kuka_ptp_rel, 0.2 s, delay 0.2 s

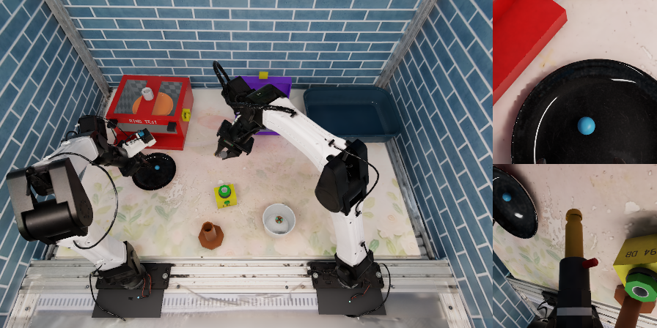R joints 40 120 117 -69 -29 60, 308 56 178, -12 54 -83, -30 -82 -49, 20. L joints 18 96 60 -39 31 67, 346 319 71, 36 -43 -83, -81 -59 -4, 40. Camera -118 -8 833, 51 -1 -86, -1 -100 1

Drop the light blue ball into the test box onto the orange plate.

R: PTP_REL {A1 -0.01, A2 0.71, A3 0.21, A4 2.07, A5 2.88, A6 -6.48}
R: GRIP(0.0)
L: PTP_REL {A1 0.05, A2 0.16, A3 0.03, A4 -0.07, A5 0.00, A6 0.05}
L: GRIP(39.8)
